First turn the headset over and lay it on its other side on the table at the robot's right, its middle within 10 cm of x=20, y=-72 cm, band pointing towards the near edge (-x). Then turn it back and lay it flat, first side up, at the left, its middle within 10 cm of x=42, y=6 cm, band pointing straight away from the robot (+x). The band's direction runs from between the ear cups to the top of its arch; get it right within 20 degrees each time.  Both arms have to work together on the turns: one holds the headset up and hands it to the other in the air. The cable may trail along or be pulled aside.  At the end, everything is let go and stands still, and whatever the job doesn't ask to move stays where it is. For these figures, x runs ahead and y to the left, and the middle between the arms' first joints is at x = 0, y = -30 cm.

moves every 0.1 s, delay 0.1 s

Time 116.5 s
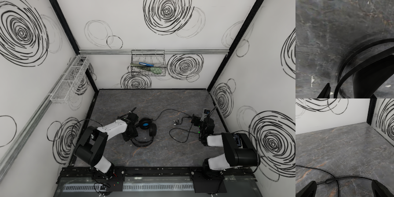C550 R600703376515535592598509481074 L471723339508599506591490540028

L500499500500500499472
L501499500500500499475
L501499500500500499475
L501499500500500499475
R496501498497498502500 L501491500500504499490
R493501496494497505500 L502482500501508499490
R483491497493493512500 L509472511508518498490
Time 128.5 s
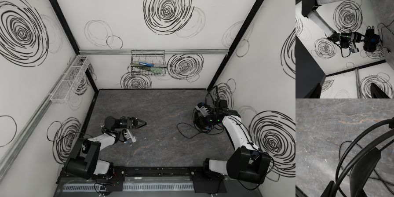C550 R587690350463586534585517550030 L497661336600492496509590542073

R557538453501469458490
R553539451498467461490
R549540450496466463490
R541539454495468469490
R535537459495470474490
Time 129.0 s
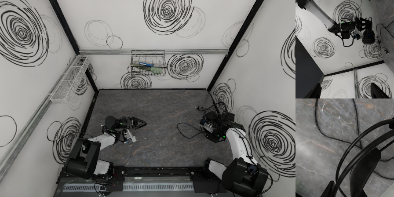C550 R605705331494596526564484575030 L497662336600493496508591540073

R526534468496475481490 L500498500
R521532474497480486490 L500498500
R514528482497485491490
R510526487498490494490
R505522493499493497490
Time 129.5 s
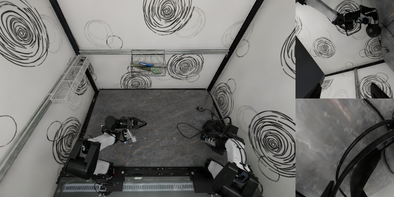C550 R612717320505598522543479588030 L497661336600493497508591541073

R502520494499497499490
R500516495
R499513495498500502490
R498510495498500502490
R498508496498500503490
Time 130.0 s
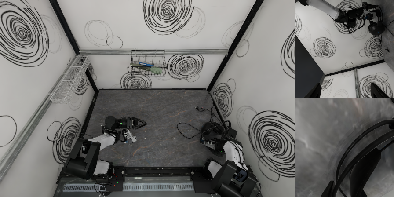C550 R613721319506597522540477589030 L497661336600493497508591541073

R497507495498500503490
R496507495497501503490
R495507494497501503490
R495507494497500503490
R496506494498500503490
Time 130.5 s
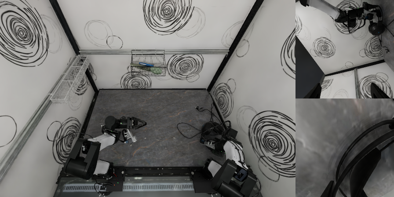C550 R614722319507597523540477589030 L497661336600493497508591541073

R495505495498500503490
R495504495498500503490
R495503495497500503490
R495503495498500502490
R495503495498500502490
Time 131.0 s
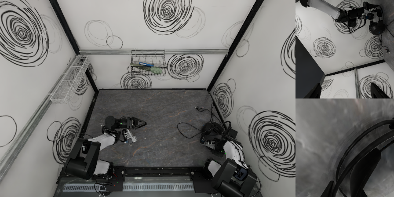C550 R614723319506597523541477588030 L497661336600492497508590542073

R496502495
R496502495498500502490
R496502495498500502490
R496502496
R497501497
R497501497
R497501497
R498501497
R498501497
R498501498
R498501498
R499501498
R499501498
R499499498499500500525
R499498498499500500525
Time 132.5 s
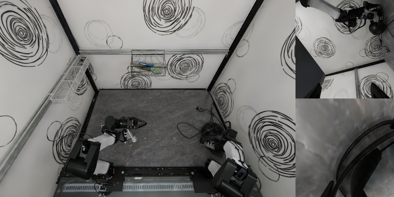C550 R613723318505597522541478589031 L497661336600492497508590542073

R500491497499500500532
R504483501502500498511
R506471503504500497506
R508461504505500496500
R508455503505500496500
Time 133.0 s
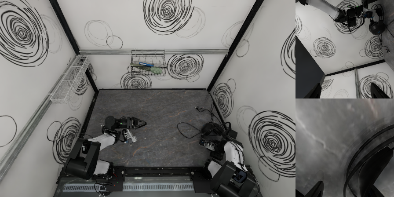C550 R610719314501598517541483590063 L497661336600492497508590542073

R506454501504500496500
R505460500503500497500
R505467500503500497500
R506478502503501497500
R507485505504500496500
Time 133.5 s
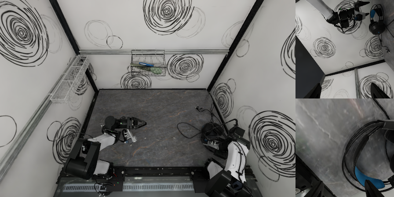C550 R610706312502598518541483590063 L497661336600492497508590542073

R509489508505500496500
R511488511506500495500
R512488513506501494500
R512488513506501494500
R511490512506501495500
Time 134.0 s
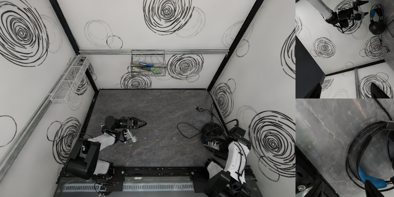C550 R610705312501598518541483590063 L497661336600492497508590542073

R509493508504501496500
R506497506503500497500
R504498504
R503499502
hold
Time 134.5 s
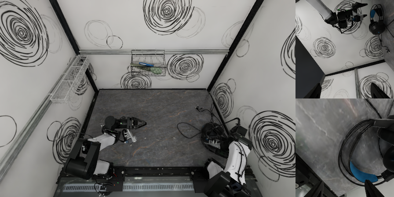C550 R612704314505597522540478589063 L497661336600492497508590542073

hold
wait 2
R500510501501502500500
R500520503502503500500
R499529504502505500500
R498535504502506501500
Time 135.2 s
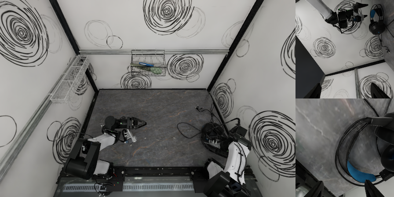C550 R612707315506597524542476588063 L497661336600492497508590542073

R499525505502505500500
R501522506501503500500
R501521507
R500524504
R498521501
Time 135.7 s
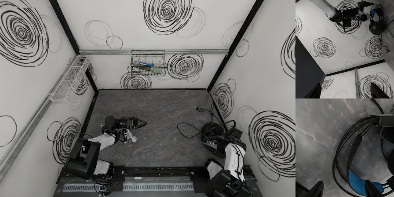C550 R613715317507597525545475586063 L497661336600492497508590542073

R499517501
R499516501
R498517499
R498518498
R498517498
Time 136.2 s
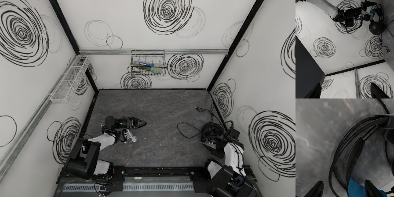C550 R613718318507596526545474585063 L497661336600492497508590542073

R498517498
R497515498
R496512497
R496510496
R496510495
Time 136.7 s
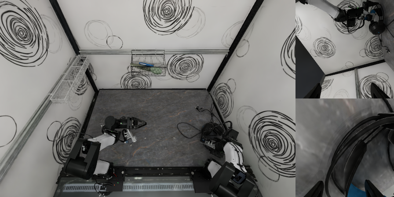C550 R614720320507596527545473585063 L497661336600492497508590542073

R495510494
R495510493
R496508494
R498504496
R499502499
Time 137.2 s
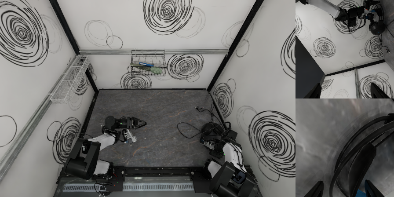C550 R613723318507597524546475585063 L497661336600492497508590542073

hold
hold
hold
hold
R500500500500500500460
